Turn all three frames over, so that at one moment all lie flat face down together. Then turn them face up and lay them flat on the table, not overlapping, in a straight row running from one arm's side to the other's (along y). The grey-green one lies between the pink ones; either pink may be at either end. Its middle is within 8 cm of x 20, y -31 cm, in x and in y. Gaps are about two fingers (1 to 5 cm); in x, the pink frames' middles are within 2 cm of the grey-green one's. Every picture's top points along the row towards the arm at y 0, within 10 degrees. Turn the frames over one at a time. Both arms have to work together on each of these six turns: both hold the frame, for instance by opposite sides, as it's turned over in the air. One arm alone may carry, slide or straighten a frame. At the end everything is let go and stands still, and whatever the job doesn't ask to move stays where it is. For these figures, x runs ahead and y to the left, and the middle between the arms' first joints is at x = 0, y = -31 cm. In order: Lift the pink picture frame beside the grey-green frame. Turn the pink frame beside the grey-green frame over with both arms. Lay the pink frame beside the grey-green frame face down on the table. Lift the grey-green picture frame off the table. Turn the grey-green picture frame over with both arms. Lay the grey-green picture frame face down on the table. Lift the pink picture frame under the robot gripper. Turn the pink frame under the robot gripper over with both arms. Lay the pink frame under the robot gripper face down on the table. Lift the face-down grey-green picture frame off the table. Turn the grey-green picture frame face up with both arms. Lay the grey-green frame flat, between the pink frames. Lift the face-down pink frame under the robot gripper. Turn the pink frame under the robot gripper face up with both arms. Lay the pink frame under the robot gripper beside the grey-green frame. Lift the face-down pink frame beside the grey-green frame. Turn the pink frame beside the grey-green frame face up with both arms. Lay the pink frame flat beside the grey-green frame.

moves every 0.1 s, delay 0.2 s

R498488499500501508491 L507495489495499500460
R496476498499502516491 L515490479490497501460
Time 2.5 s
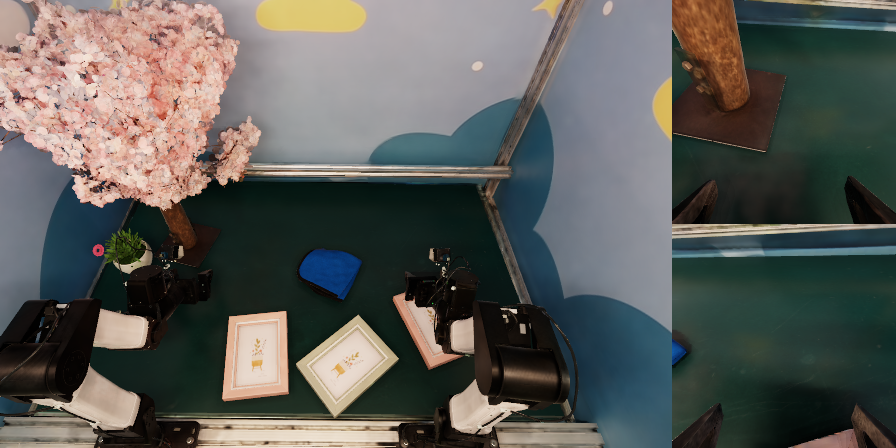C550 R557702377485546588599509512093 L407702379509549587600494493094

R486470490499503521495 L522487468488496501474
R476469485500503523500 L522492463486495501494
R473479483498503521500 L514504465484493501500
R469492477495503521500 L511511463482491502500
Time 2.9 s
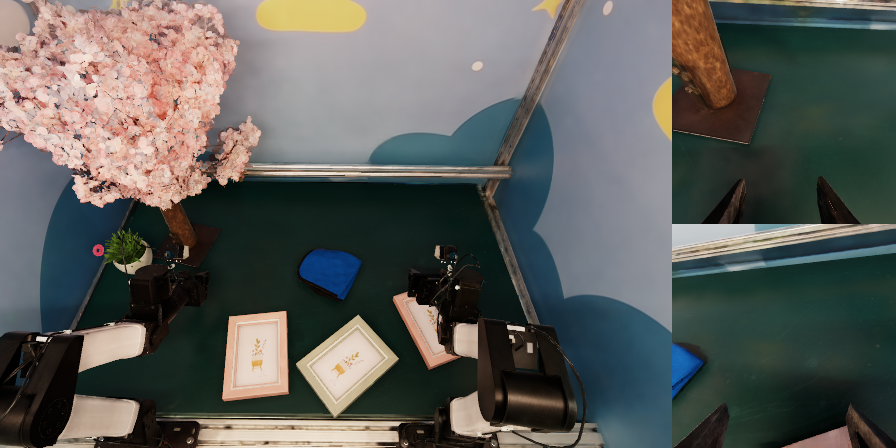C550 R556695375483542589598520509085 L414696373511552585599494491051

R470498475494505521500 L512510462482491502500
R474499477495506519500 L511505466485491502500
R475496478496508520500 L511503465486490502500
R476494478497509520500 L511504464486490503500
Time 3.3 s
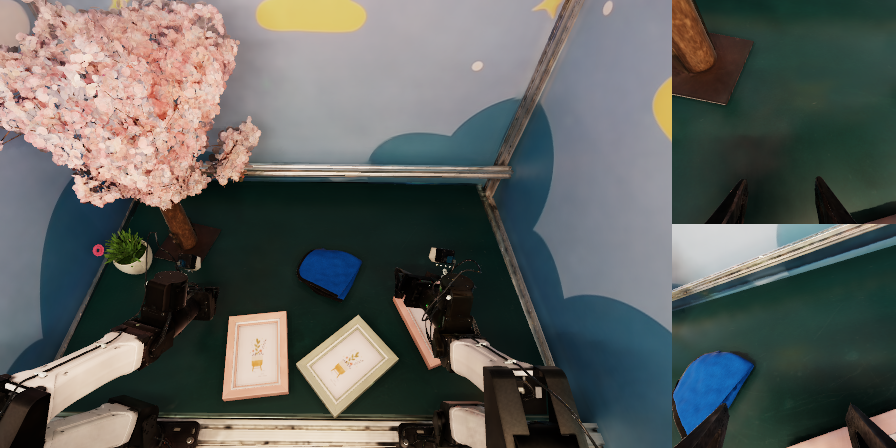C550 R543689368474538589591541509085 L423697361509565575600494493049

R478495479497509518500 L509503466488490503500
R479495479498510519500 L508502466488489503500
R479496480497511520500 L508502465488489503500
R482497481497510518500 L508501468490490503500
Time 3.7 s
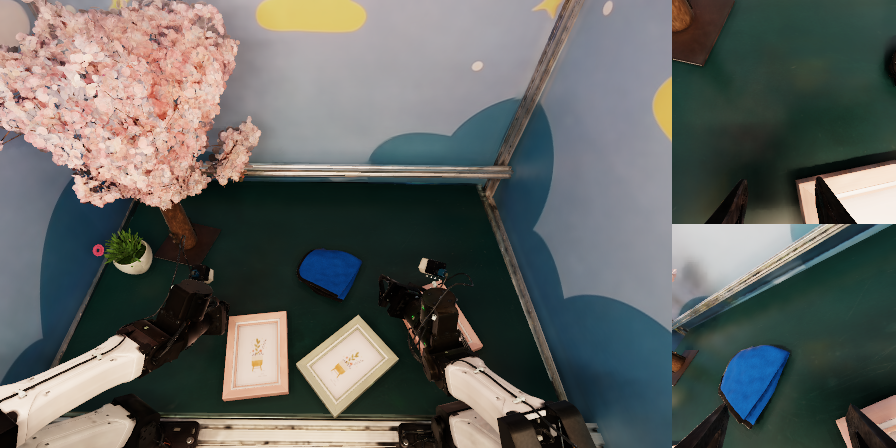C550 R533686361470534589583555507085 L429699351507574567600495496049

R483495482498511519500 L508502467489489503500
R485494483499512518500 L506504467489489504500
R485495483499511517500 L506504469490489504500
R494494491500511513500 L500502479493490504500
